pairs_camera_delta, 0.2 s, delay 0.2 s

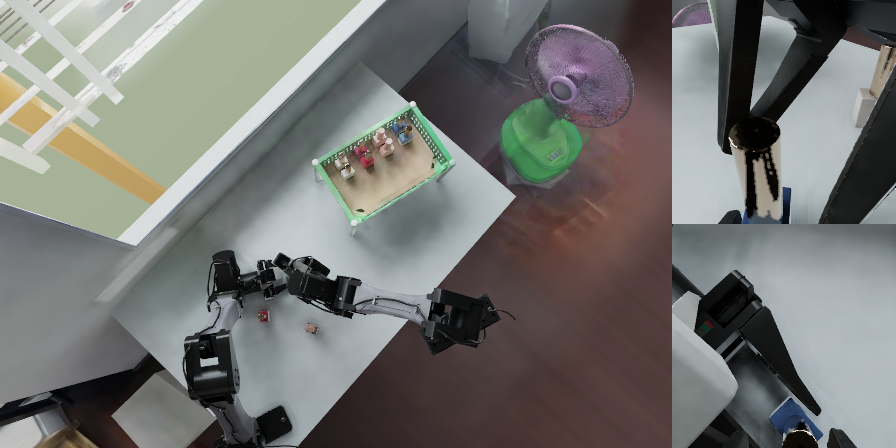R -108 123 1244, -55 -21 81, 54 -83 15, 43. L -115 132 1291, 95 -22 23, 26 95 -16, 45. Camera 1322, 0 -17 -99

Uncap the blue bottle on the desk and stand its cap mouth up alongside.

R: position x=-1 y=-5 z=-2 rotation rx=+0.3 ry=+0.1 rz=+0.1 grip=+1 | L: position x=-2 y=-7 z=+0 rotation rx=-0.3 ry=-0.8 rz=-0.8 grip=-1
